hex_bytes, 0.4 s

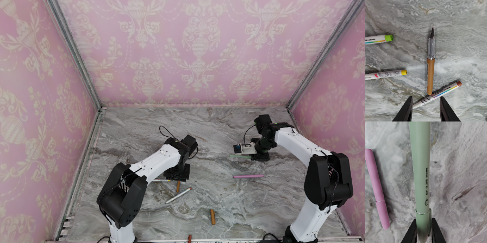R 342 825 462, -9 99 10, 0 -10 100, 17. L -9 828 354, -1 100 1, 99 1 -12, 33. Camera 891, 1 78 63, 100 -2 0

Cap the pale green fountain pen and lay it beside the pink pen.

82582C8027CB82E7F1E40800800800800800800A81
